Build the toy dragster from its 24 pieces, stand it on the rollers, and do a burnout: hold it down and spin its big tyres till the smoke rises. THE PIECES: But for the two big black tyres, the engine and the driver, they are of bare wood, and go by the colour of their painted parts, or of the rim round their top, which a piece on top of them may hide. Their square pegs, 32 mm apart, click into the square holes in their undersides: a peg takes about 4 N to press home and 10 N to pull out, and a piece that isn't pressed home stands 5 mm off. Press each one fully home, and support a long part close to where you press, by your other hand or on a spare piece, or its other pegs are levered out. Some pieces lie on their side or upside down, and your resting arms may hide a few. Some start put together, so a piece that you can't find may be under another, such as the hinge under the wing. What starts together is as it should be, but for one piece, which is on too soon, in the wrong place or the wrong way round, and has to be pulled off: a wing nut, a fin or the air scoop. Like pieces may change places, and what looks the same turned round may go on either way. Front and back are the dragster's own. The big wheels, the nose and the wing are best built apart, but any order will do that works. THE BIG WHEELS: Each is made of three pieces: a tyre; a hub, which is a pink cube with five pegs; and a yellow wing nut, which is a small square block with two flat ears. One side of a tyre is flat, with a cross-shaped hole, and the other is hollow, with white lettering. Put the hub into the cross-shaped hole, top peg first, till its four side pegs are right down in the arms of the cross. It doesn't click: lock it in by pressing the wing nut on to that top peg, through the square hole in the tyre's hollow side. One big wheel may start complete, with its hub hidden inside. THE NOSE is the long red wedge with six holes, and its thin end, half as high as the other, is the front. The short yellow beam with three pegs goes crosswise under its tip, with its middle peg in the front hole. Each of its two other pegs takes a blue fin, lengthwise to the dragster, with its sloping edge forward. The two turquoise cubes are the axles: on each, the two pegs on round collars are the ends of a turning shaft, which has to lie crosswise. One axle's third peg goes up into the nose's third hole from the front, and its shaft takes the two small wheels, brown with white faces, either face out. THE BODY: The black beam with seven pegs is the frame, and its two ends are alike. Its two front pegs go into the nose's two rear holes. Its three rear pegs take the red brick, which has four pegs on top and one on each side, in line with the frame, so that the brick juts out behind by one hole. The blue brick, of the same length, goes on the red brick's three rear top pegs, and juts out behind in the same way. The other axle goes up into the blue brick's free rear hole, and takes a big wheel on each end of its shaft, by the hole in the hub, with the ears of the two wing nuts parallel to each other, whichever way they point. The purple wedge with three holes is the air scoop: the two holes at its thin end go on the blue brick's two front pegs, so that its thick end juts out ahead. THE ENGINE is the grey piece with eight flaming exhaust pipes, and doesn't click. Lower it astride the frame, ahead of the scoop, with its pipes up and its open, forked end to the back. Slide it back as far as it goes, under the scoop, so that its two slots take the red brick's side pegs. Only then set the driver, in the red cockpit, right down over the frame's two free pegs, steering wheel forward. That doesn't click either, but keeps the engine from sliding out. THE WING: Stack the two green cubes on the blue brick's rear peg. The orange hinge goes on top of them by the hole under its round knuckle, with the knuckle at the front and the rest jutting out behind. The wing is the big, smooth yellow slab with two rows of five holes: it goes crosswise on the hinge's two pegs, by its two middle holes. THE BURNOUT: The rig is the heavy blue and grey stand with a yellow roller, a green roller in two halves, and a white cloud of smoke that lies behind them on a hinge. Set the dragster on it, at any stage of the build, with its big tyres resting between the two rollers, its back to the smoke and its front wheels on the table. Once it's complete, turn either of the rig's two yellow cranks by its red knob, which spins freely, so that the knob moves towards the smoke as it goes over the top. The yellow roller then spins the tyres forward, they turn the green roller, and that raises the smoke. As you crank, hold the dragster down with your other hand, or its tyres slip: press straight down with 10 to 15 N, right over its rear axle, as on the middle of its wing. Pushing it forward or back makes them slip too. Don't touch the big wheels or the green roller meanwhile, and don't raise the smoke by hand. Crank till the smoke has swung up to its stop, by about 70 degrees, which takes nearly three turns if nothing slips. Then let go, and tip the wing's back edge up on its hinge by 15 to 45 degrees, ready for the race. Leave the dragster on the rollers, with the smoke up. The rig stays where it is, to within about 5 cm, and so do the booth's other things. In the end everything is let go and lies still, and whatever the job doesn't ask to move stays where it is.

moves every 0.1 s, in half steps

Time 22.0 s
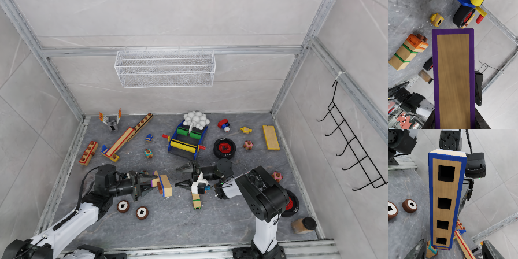C552 R484684329402493481494420560056 L467690329590528533496429570031

R491502516494506498500 L510452496524508491490
R491502514494504500500 L510454496522508491490
R491502514494504500500 L508458498520508491490
R491502514494504500500 L506468500516506493490
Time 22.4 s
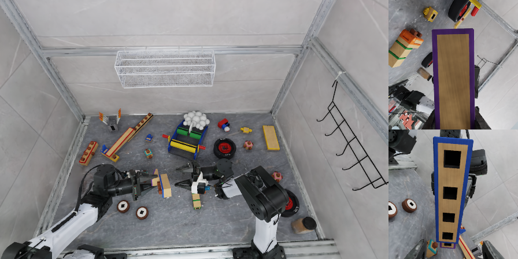C552 R484684329402493481494420560056 L468686329591524532496426567031

R491502514492504498500 L506476500512504495490
R491500514492504498500 L504480502512502497490
R491500514492504498500 L504482502510502496490
R491500514492504498500 L504482502510502496490
R491500514492504498500 L504482502510502496490
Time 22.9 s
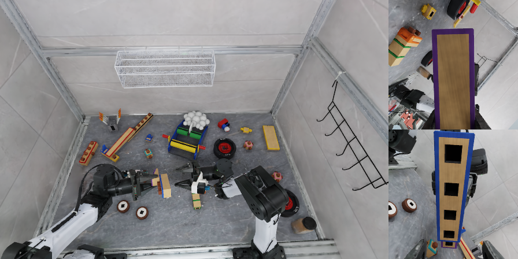C552 R483684330402493481494420560056 L468686329592523532496425566031

R491500514492504498500 L504482502510500496490
R494502510494504498500 L504484502510500496490
R496502508494504500500 L504484502510500496490
R496502508494504500500 L502486504508500498490
